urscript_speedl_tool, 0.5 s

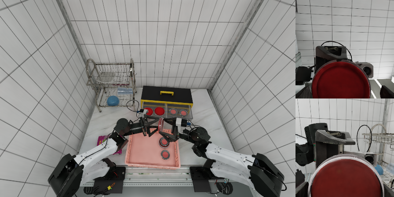R 84 588 303, -93 -23 28, 29 1 96, 81. L 57 582 311, 98 -13 16, -13 -99 5, 91. Camera 886, 0 77 64, 100 0 0

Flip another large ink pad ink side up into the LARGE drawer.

speedl(in_tool([-0.001, -0.002, -0.001, 0.01, 0.01, 0.00]), a=5) # right
rq_move(62) # right
speedl(in_tool([0.007, 0.001, -0.022, -0.01, -0.01, 0.00]), a=5) # left
rq_move(0) # left
